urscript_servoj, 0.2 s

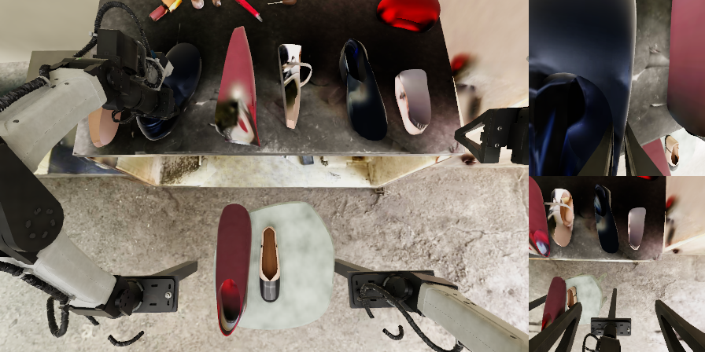R joints -12 78 97 -85 -6 -12, 275 -348 304, 43 3 -90, 3 -100 -2, 94. L joints -4 121 90 -43 15 4, 457 231 54, 25 -28 -93, -22 -95 23, 13. Camera 135 2 638, 23 -1 -97, -2 -100 1
servoj([-0.2043, 1.3630, 1.6974, -1.4792, -0.1127, -0.2065]) # right
rq_move(0) # right
servoj([-0.0759, 2.1088, 1.5667, -0.7488, 0.2661, 0.0734]) # left
rq_move(221) # left

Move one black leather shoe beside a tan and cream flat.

servoj([-0.0600, 2.0559, 1.5675, -0.7446, 0.2299, 0.0780]) # left
rq_move(255) # left
